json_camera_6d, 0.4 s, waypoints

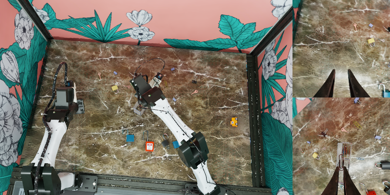R 3 -15 1159, -3 -9 100, 84 54 7, 9. L -321 26 1143, 0 -19 98, 100 -8 -2, 29. Camera 1226, 0 -30 -95
{"right": {"position": [0.003, -0.015, 1.159], "rotation": [0.542, -0.838, -0.064, 0.840, 0.538, 0.072], "gripper": 0.009}, "left": {"position": [-0.321, 0.026, 1.143], "rotation": [-0.086, -0.978, -0.189, 0.996, -0.084, -0.021], "gripper": 0.029}}

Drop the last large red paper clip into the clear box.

{"right": {"position": [0.003, -0.017, 1.156], "rotation": [0.543, -0.837, -0.064, 0.839, 0.538, 0.079], "gripper": 0.007}, "left": {"position": [-0.321, 0.027, 1.142], "rotation": [-0.088, -0.978, -0.188, 0.996, -0.085, -0.026], "gripper": 0.030}}
